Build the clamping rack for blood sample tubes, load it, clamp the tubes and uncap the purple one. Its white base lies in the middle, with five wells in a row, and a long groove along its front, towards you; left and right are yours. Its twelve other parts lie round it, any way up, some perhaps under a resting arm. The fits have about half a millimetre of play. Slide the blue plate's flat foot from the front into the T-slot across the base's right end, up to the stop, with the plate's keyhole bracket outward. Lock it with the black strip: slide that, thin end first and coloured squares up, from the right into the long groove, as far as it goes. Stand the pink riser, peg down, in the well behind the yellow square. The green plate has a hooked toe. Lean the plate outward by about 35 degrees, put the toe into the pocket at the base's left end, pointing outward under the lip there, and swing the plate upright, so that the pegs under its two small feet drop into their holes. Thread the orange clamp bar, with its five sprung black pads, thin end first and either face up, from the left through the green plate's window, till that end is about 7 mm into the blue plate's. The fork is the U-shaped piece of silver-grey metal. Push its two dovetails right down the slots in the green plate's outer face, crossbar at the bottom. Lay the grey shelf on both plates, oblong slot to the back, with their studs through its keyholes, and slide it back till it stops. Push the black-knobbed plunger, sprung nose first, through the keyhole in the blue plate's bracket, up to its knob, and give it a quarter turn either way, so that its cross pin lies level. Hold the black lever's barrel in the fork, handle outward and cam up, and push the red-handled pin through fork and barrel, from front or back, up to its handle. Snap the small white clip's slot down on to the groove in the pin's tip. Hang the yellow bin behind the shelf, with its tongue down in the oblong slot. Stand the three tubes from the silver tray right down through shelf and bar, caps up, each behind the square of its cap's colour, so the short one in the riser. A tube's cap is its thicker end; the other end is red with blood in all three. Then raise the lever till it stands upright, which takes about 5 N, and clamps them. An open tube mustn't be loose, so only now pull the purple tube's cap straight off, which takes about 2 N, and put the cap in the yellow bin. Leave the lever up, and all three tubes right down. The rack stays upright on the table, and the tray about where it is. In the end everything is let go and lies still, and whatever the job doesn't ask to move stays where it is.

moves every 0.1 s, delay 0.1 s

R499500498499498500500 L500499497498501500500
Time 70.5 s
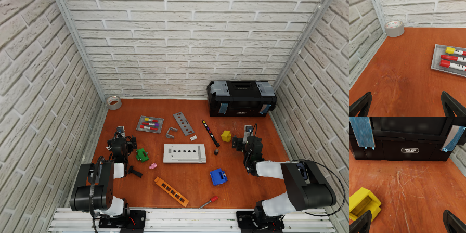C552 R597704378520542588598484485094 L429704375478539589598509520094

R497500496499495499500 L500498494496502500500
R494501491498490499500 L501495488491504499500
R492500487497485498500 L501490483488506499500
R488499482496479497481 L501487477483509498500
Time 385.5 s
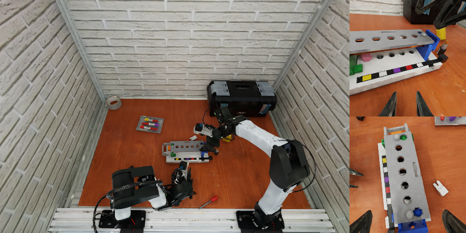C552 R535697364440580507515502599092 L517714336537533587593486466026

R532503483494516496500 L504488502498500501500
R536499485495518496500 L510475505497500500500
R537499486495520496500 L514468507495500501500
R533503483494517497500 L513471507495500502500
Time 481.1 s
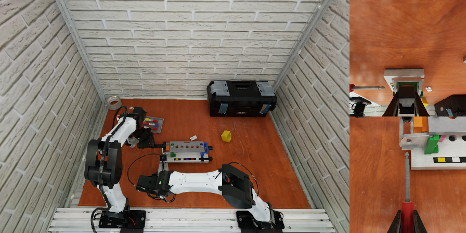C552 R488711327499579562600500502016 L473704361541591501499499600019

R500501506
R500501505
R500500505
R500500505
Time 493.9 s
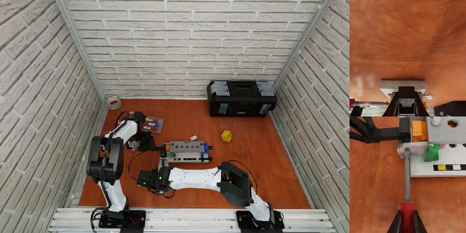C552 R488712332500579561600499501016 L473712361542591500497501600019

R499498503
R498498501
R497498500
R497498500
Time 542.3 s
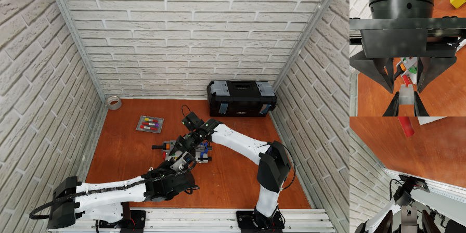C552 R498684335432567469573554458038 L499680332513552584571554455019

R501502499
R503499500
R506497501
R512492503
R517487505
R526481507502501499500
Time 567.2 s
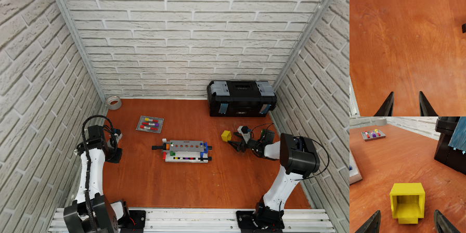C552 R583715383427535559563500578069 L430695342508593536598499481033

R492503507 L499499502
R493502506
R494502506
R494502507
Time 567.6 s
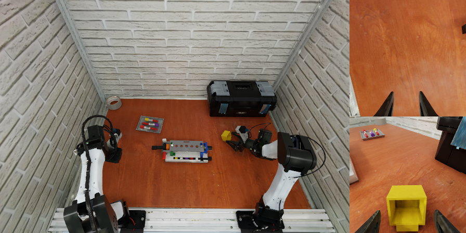C552 R581717385427535559563500578069 L430695343508593536598499481033

R494501506
R495500504
R497499502
R498498501
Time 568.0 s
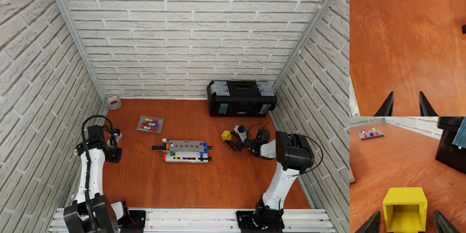C552 R580718386427535559563499578069 L430695343508593536598499481033

R498498501
R498499501
R498499501
R498499501
R498499500
R498499500
R498499500
R498499500
R498499500
R498499500
R498499500
R498499500
R498500500
hold
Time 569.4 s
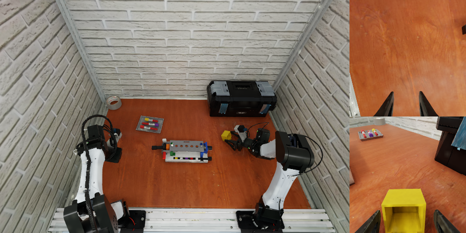C552 R579717386427534559563499578069 L430695343508593536598499481033

hold
hold
hold
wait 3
R499499499500499500460
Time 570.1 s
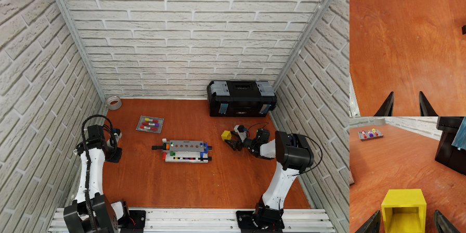C552 R579718387427534559563499578069 L430695343508593536598499481033

R499499499501499500460
R499499499500500500460
R499500499500500500460
R500500499500500500460
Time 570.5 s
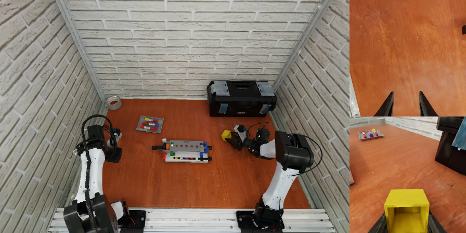C552 R579717387427534559563499578047 L430695343508593536598499481033

R500500499500500500460
R500497499
R500494499
R500487499
R500480499
R499471499
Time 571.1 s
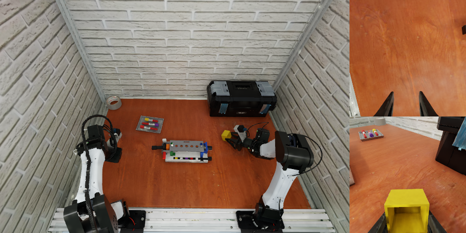C552 R579717386427534559563500578047 L430695343508593536598499481033

R498464500
R492462500498503498490
R487464498494506497490
R478467497488510495490
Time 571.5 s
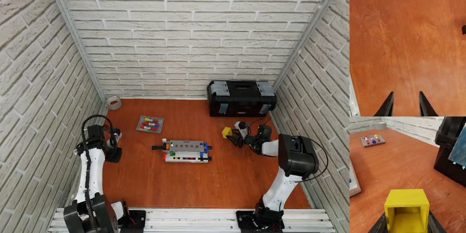C552 R577708386427535559563500578047 L430695343508593536598499481033

R474470497484514493490
R472475497481518492490
R473480496479521491490
R476486496477523490490
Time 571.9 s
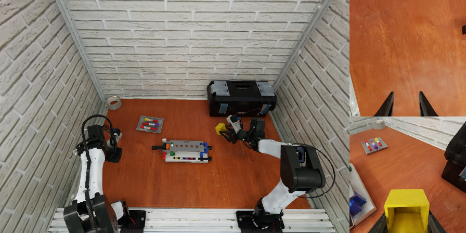C552 R565697386433545559568504573047 L430695343508593536598499481033

R479490496476525489490
R481493496476525489490
R482494494477526488490
R483496493478526488490
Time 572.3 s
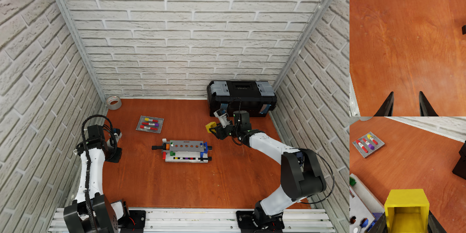C552 R551693385447563557579512560047 L430695343508593536598499481033

R483500493477525487490
R484508492476525487490
R485511490475525486490
R486512488476525486490
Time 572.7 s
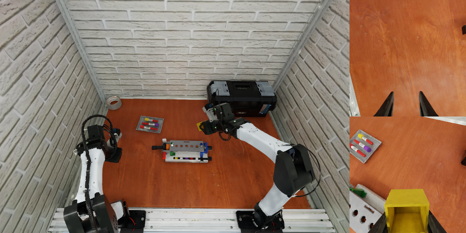C552 R538689385462577551589515543047 L430695343508593536598499481033

R485510487477524485490
R486512486477523485490
R487514485477523485490
R499513485483518487490
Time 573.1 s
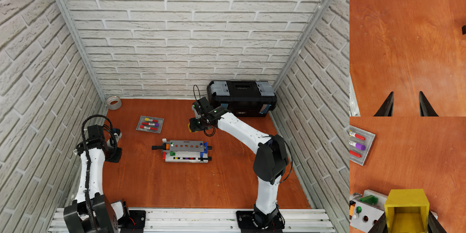C552 R525691384478590539596513524047 L430695343508593536598499481033

R504515484484516487490
R507514485486514488490
R501511491488513489490
R503510490491509490490
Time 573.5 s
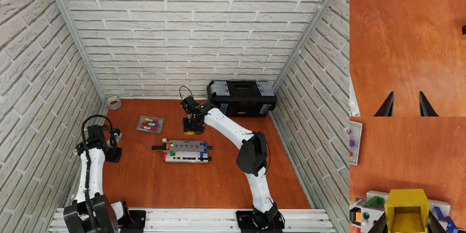C552 R520695383489596527599509509047 L430695343508593536598499481033

R507511488492507491490
R510509489493506491490
R508506494495506492490
R506507496495505493490
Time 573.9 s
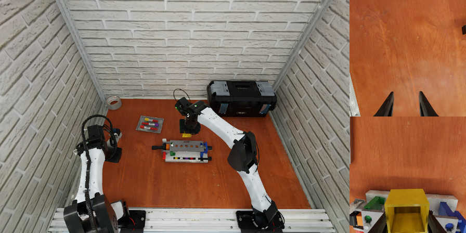C552 R517698381494598520600506502047 L430695343508593536598499481033

R506508494495504492490
R508508493496503493490
R509508494497503493490
R511506494497502494490
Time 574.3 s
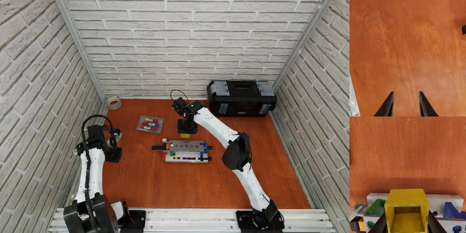C552 R515700381496598518600504499047 L430695343508593536598499481033

R511505496498501494490
R510504497499501494490
R510503497499501494490
R510503497499501495490
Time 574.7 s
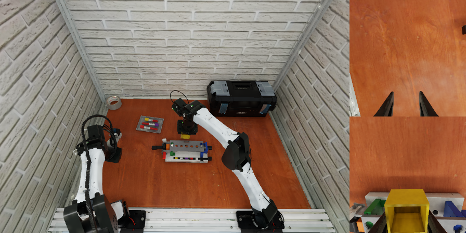C552 R516701380497599516600504498047 L430695343508593536598499481033

R510502497499500495490
R510502498499500495490
R510502498499500495490
R510502498499500495490
R510502498499500495490
R510502498499500495490
R509501498500500495490
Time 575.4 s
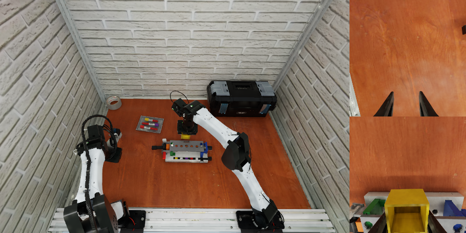C552 R516701380498599516600503497047 L430695343508593536598499481033

R507501500500500496490
R505500500
R503500500
R502499501
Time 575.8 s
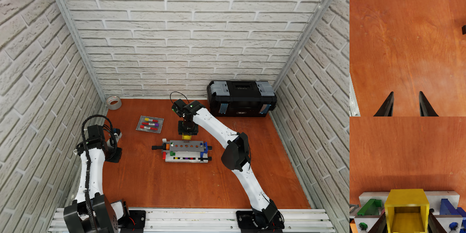C552 R517702379501599515600500497047 L430695343508593536598499481033

R502499501
R502499501
R502499501
R502499501
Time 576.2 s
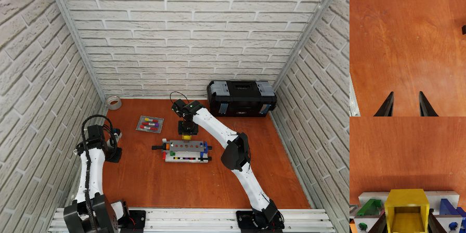C552 R518702379501599515600499497047 L430695343508593536598499481033

R502499501
R502499501
R502499501
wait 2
R500501499
R500503498501499498490
R499505497
R497506495501498497490
R497504496
R497500498
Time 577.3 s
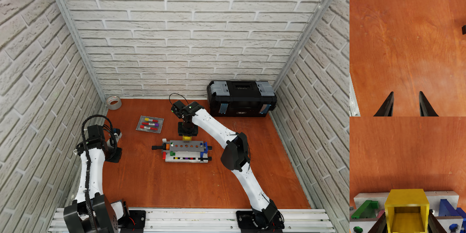C552 R518703379503599515600497498047 L430695343508593536598499481033

hold
hold
hold
R500503498
R500505496
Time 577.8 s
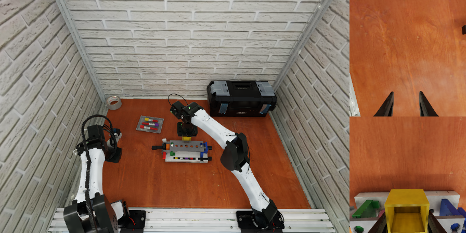C552 R517704378504599516600496498047 L430695343508593536598499481033

R500503496
R498499497
R498499497
R498499497
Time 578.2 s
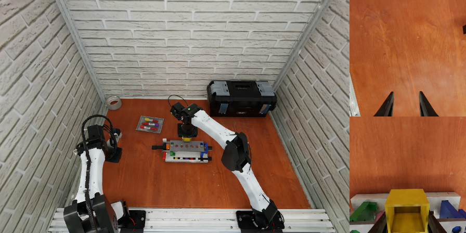C552 R518705378505599516600496499047 L430695343508593536598499481033

R498499497
R498499497
R498499497
R499499497
R499499496
R499499495499500502490
R499499495
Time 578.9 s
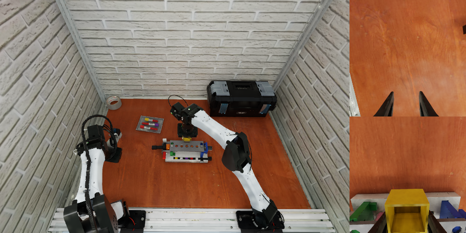C552 R518705378504598517600496499047 L430695343508593536598499481033

R499499495
R499499495
R499499495
R499499495
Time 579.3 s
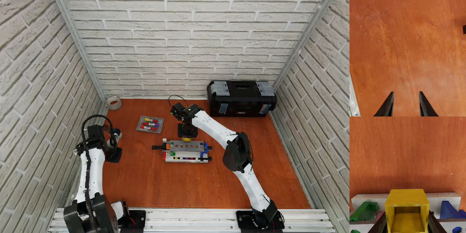C552 R518705378504598517600496499047 L430695343508593536598499481033

R499499495
R499499495
R499499495
R499499495
R499499496
R499499497
R500496501
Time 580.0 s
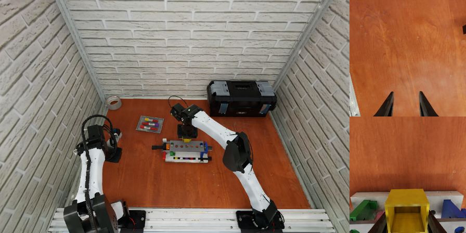C552 R517706377503599515600497499047 L430695343508593536598499481033

R500496502
R500496502
R500496502
R500496502
R500495502
R500496502
R500495502
R500496502
R500496502
R500496502
R500496502
R500496502
R500496502
R501498501
R501500500
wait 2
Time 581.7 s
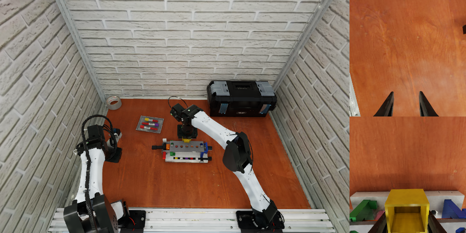C552 R517707377503599515600497499047 L430695343508593536598499481033

R501496501
R501495501
R501495502
R500494502
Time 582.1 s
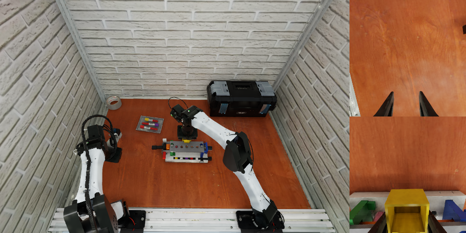C552 R517707376503599514600497499047 L430695343508593536598499481033

R501494502
R501494502
R501494502
R500494502
R500494502
R500494502
R501494502
R501494502
R500494502
R501495502
R501495502
R500495502
R501495502
R501495502
R501495502
R501495502
R501495502
R501495502
R501495502
R501495502
R501496503
R501498504
R501499505502501501490
R502500506
R502501506
R502502507
R502502508
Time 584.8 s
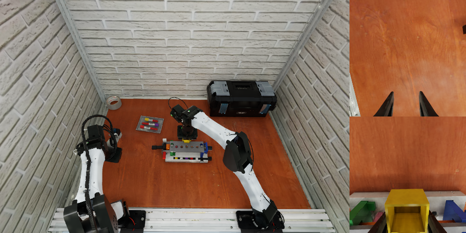C552 R517708376503599515600497499048 L430695343508593536598499481033

R502504508
R501505509503501501490
R502505510503501501490
R501504510503501501490
R501502510503501501490
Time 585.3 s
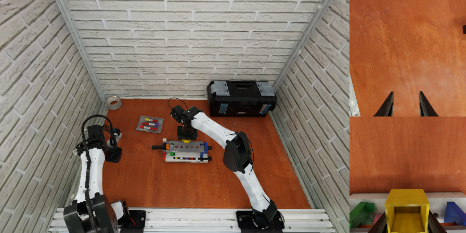C552 R517709376503599515600497499048 L430695343508593536598499481033

R501502510
R501502510
R502502509
R501502510
R501502509
R501502509
R501502508
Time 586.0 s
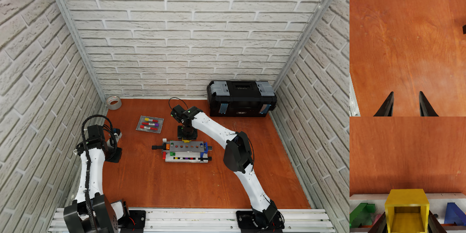C552 R517709377502599515600498498048 L430695343508593536598499481033

R501502508
R501502507
R501502507
R501502507
R501502507
R501502507
R501502507
R501502507
R501502507
R501502507
R501502507
R501502506
R501502504
R501502504
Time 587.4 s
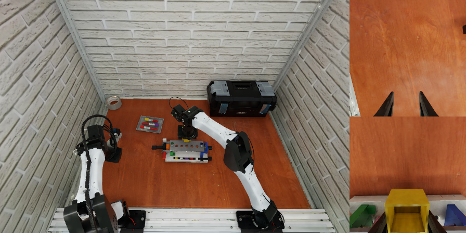C552 R517709378502599516600498498048 L430695343508593536598499481033

R501502504
R501502504
R501502504
R501501502
R500500500500500500490
R500500500500500500534
R500500500500500500534
R501500500500500500529
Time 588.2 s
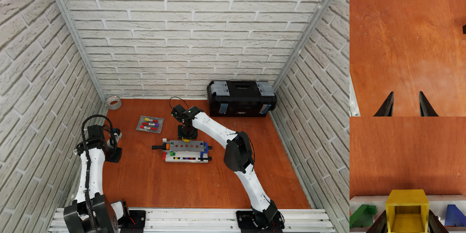C552 R517709378501599517600499498065 L430695343508593536598499481033

R502501496
R502501493497499498500
R502499493497499498500
R502499493497499498500
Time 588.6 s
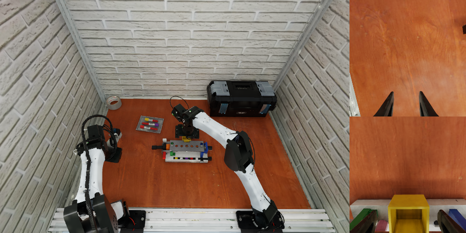C552 R517709379500598518600501497080 L430695343508593536598499481033

R502496492497499498500 L501501502499498499500
R502493492497499498500 L502501505499496499500
R502486490497499498500 L503503512497492497500
R502479490498499498500 L504503518496487495500
R502474488498499498500 L505503527495483493496
R503471487497499497500 L505503531494479492500
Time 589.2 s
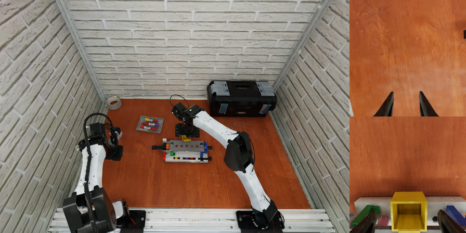C552 R517706379500598518600501497080 L431696346510594532599494488033

R507471486497500497500 L506504534494476492500
R509474485496499497500 L506504534493474492500
R522488479495499495500 L507505533493473492500
R531489477496498495500 L506505533492473491500
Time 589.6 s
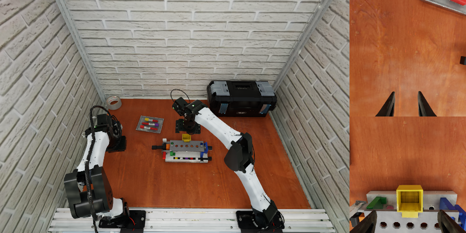C552 R517697379499598520600502497080 L434698356512595527598485509030

R540489475499497497500 L506505528493475492500
R542484481503496500500 L506505524493477492500
R539486486505496501500 L508505519493480493500
R536489488505495501500 L508505518493481492500
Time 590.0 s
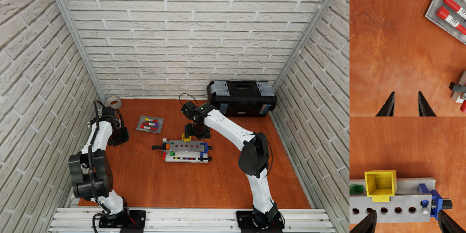C552 R531696371503599516600498497080 L435700366513596524592479532030

R534495488505494501500 L509506517492482492500
R537498485504493500500 L510506516492483492500
R525496490503494500500 L509505510493488494500
R524493491503494501500 L510505509493488494500
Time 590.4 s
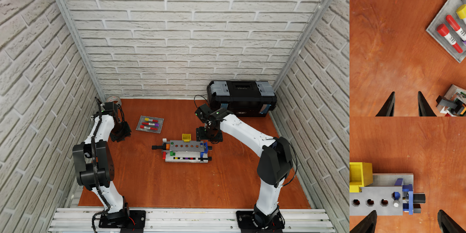C552 R544695367502598520600499499080 L436701373516596522584475547030

R526495490503494501500 L509505510492487493500
R536499482502493499500 L510506514492485492500
R526497485501494500500 L509506509493488494500
R525495487502494501500 L510507508492488494500
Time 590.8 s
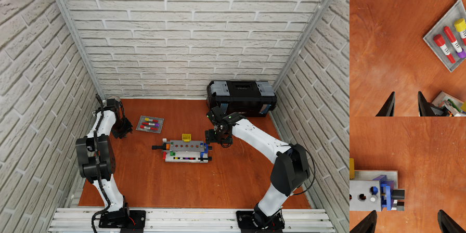C552 R555695364501597524600499501080 L437702378519596521576472558030

R526497486501493501500 L510506509492487493500
R533500481500493500500 L511506515492486493500
R524498485500494501500 L509507508492489494500
R523498485501493501500 L510507508492488494500
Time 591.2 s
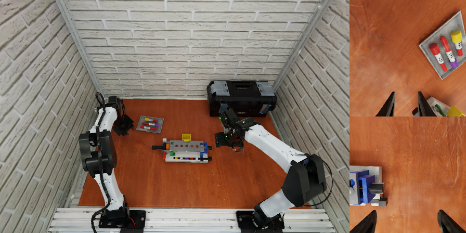C552 R566694360501596527600498502080 L439703383522596520567471568030

R525500484500492501500 L510507508491487493500
R532501480500492501500 L511508513491485492500
R523499485500493501500 L510508508492489494500
R521499486500492502500 L511508507491489494500
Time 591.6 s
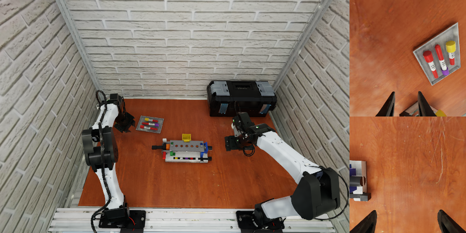C552 R578694356501595530600498503080 L440704389525595519557470576030

R522500485500491502500 L511507508491488493500
R530502481499491502500 L511508513491486492500
R521500484499492501500 L510509507491489494500
R519499485500490502500 L510509506490488494500
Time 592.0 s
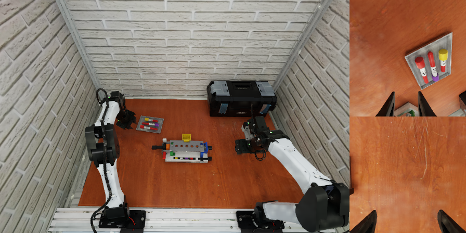C552 R589694353501594533600497504080 L441705394528594519546469583030

R521502483500489502500 L511509507490487493500
R527503481499491503500 L512508510490486493500
R518501485499491503500 L511509506491489494500
R510500488500489503500 L510509503491490494500
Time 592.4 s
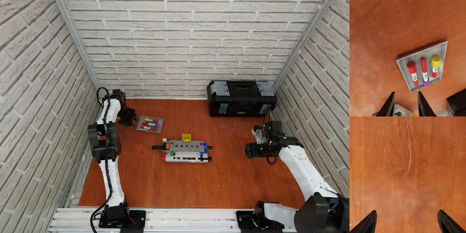C552 R600694349502594535600496506080 L443706400531593519534471589030

R506502487499489503500 L510509501491491495500
R506502487499491504500 L509508502492492495500
R505501489499492504500 L508509501492493496500
R501501491498492504500 L508509498492495496500
